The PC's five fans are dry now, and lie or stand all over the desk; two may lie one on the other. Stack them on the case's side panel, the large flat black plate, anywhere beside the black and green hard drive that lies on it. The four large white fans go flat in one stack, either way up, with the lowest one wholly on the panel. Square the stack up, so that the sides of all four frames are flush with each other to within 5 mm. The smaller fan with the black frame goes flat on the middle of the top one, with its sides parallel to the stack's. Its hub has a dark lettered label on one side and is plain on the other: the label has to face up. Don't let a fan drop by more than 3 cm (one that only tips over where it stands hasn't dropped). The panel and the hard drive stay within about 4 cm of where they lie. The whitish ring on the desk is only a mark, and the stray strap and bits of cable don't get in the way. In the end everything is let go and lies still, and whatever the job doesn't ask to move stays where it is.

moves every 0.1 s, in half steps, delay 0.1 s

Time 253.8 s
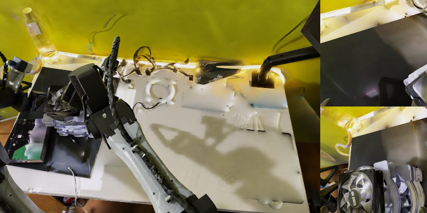C558 R453651349455562565578563494088 L408671367543562566586496448079

R506502503 L514476502505498505500
R506502503 L512472503505500505500
R506502503 L512470503505500507500
R506502503 L510472503505498507500
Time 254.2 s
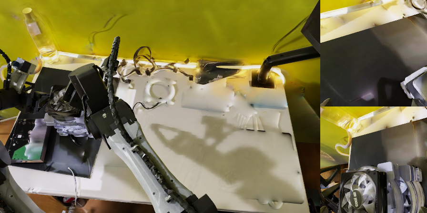C558 R453651349455562565578563494088 L410671367543562566586495448079

R506502503 L508474501505498505500
R506502503 L504474501505498505500
R504502503 L498476502505498505500
R504502501 L498476500505498505500
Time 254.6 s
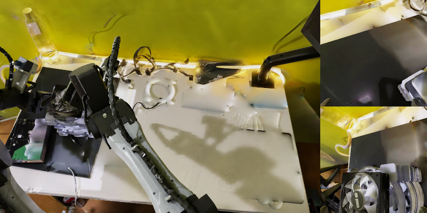C558 R453651349456562565578563494088 L412671367543562566586496449079

L498476500505498505500
L498476500505498505500
L498474500505500505500
L498474500505500505500
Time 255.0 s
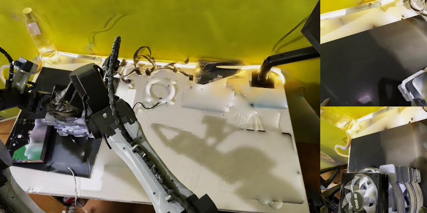C558 R453651349456562565578562493088 L412671367543562566586495449079

L498474500505500507500
L498474500505500505500
L498474500505500505500
L498474500505500505500
L498474500505500505500
L498474500505500505500
L498476500503500506500
L498484500
L498494500
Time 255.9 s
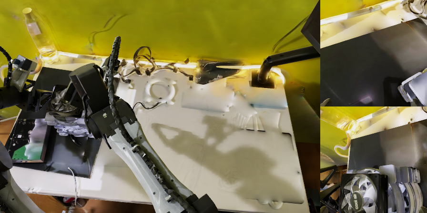C558 R453651349456562565578562493088 L412668367542561567586497449079

hold
hold
hold
L496498502
L496496502
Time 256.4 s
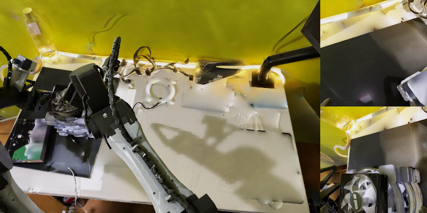C558 R453651349456562565578562493088 L412668367541562567586497449079

L497496504
L498498502
L498498502
L498498502
L488498497
L479498491
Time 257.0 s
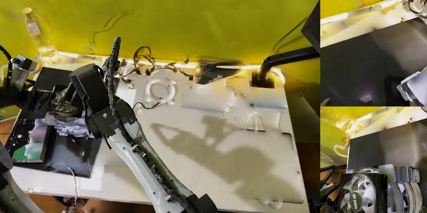C558 R453651349457562565578562493088 L412668367541562566586498449079

L481498474
L485500462
L491500463
L501502462
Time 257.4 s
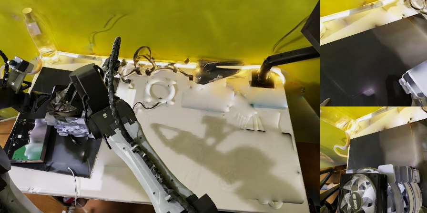C558 R453651349457562565578562493088 L409667364540563567586499449079

L506504465
L506506465
L505504471
L510502483
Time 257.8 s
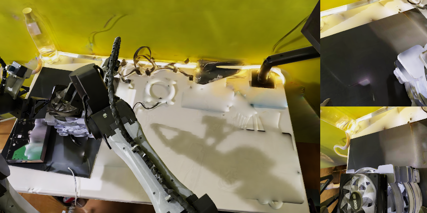C558 R453651349457562565578562493088 L409667360539564566586500449079

L517502490503500494500
L521502493501500494500
L518502496503500494500
L516498500
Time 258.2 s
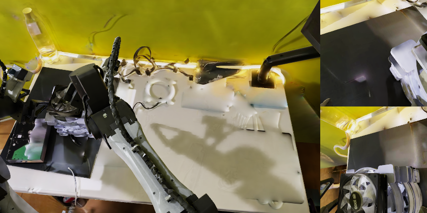C558 R453651349457562565578562493088 L410668358539564566586500449079

L518500500
L514500500
L510500501
L508502499
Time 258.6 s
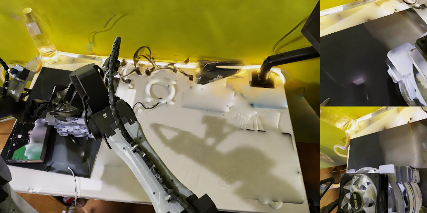C558 R453651349457562565578562493088 L411667358539563567586500449079

L508502499
L508502499
L508502499
L508502497
L508502497
L508502497
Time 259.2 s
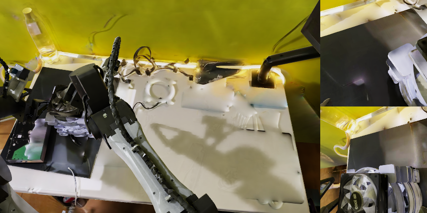C558 R453651349457562565578562493088 L411667358539563567586500449079

L508502497
L508500499
L508502497
L508500497
L508500497
L508500497
L508500497
L508500497
L508500499
L506500499
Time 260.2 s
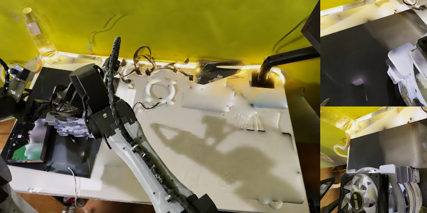C558 R453651349457562565578562493088 L412668358540562567586500449079

hold
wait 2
L506500501
L508500503
L510500503
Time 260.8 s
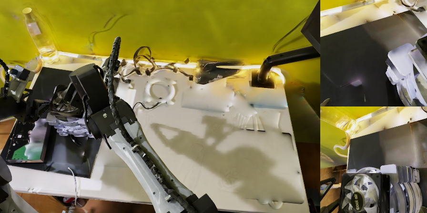C558 R453651349457562565578562493088 L412668358540562567586499449079

L511500505
L506500503
hold
hold
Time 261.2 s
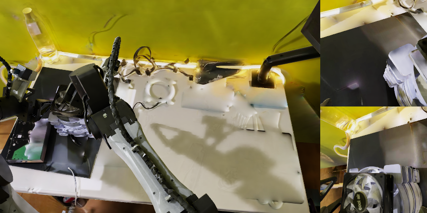C558 R453651349457562565578562493088 L414668359541561567586498449079

hold
L492492497
L483484494
L482464482
L481444474
L485444460
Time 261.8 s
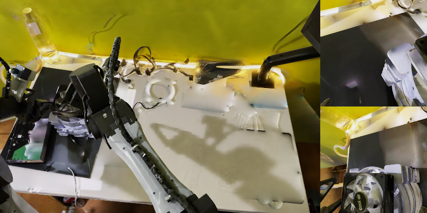C558 R453651349457562565578562493088 L414666357542562567586497449079

L490456455
L497480462
L506504463
L510518465494502499500
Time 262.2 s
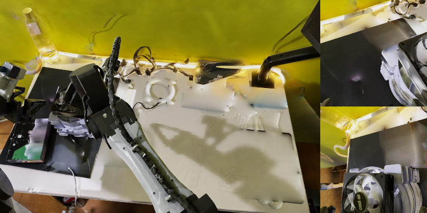C558 R453651349457562565578562493088 L412658353540560569586500449079

L508518469
L507510479
L506506487
L505506491
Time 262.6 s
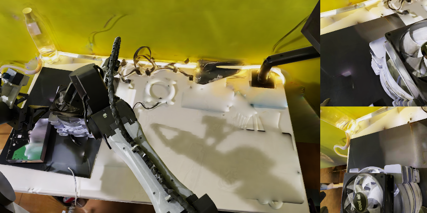C558 R453651349457562565578562493088 L415660348542561567586497449079

L503504496
L502504498
L504504498
L506504497
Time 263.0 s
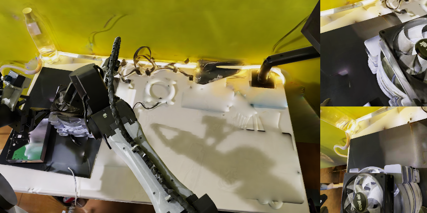C558 R453651349457562565578562493088 L416660347542561567586498449079

L504504498
hold
L496504500
L494504501
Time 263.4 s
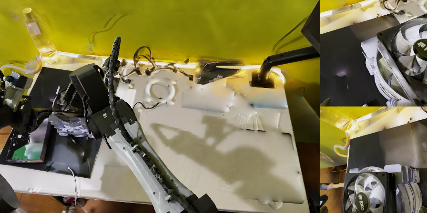C558 R453651349457562565578562493088 L418660347542561567586498448079

L494506501
L494506501
L494506501
L494506501
L494506499
L494506499
L496504499
L496506499
L496506499
L496506499
L496506499
L496506499
L496506499
L496504499
L496504500
hold
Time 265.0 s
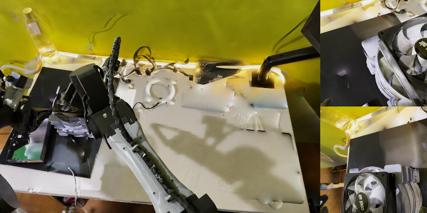C558 R453651349457562565578562493088 L417660347541561567586499449079

hold
R517490490500500500505 L482494498
R534482480500500500505 L465488494
R547466474 L460462483
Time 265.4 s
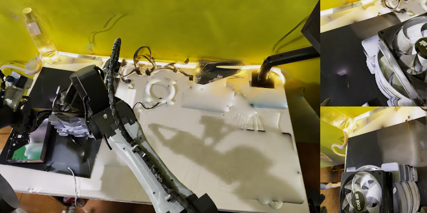C558 R455655348458565564579560491092 L417660347541562567586499449079

R546428480509498509500 L460444469
R527412491516498512500 L480452466
R523416489516496512500 L516460452499496494514
R524432483513496510500 L543462440503486494514
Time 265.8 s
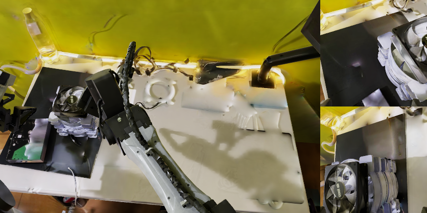C558 R464652344460567563580559489093 L409654344538563568587501451082

R520452481509496507500 L544464448505486493508
R509456493509496507500 L545470456507476495500
R496456502509496509500 L544488462507470495500
R490462501509496507500 L546504462503468494500
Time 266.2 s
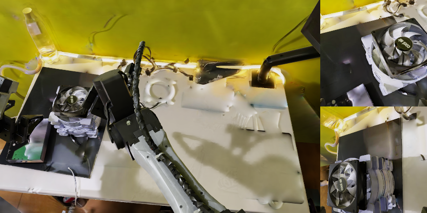C558 R468649342460566564580559490093 L417649334533561572591500458092

R492464501507496507500 L544494466505466495500
R492464501507496507500 L535490476508464497500
R492464501507496507500 L533496474506464497500
R492464501507496507500 L514496486504472498500
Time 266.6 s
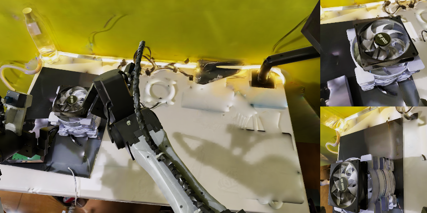C558 R468649342459566563580560490093 L428650326523559578596500472092

R492464501507498507500 L507494491504474498500
R492464501507498507500 L505500491502476498500
R494464503507498507500 L512502486502478498500
R494464503509498507500 L507496489502480500500
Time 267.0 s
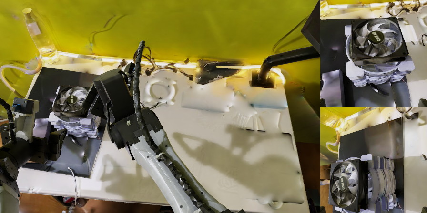C558 R468649341459566563580560490093 L432650322515557580598499482092

R492464501509498507500 L501496494502482500500
R492466501507498507500 L499500494502484500500
R494466501507498507500 L501502494500484500500
R494466501507498505500 L501498494502486500500
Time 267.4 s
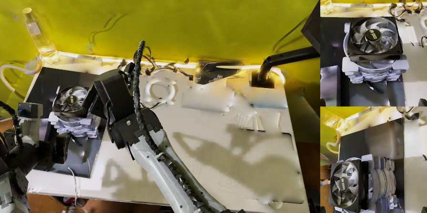C558 R467649342459565563580560490093 L434649320510557582599499489092

R494466501507498507500 L501496496502486500500
R494466501507498507500 L498500496500488500500
R494466501507498507500 L494502501500492500500
R494466501507498507500 L490502501500492500500
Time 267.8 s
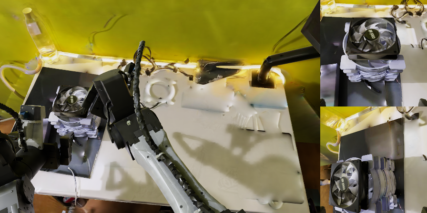C558 R467649342459565563580560490093 L436649319507555583600499493092

R494466501507498507500 L492502503
R494468501507498505500 L492502503
R496472500507498505500 L492498503
R498484500 L493498505
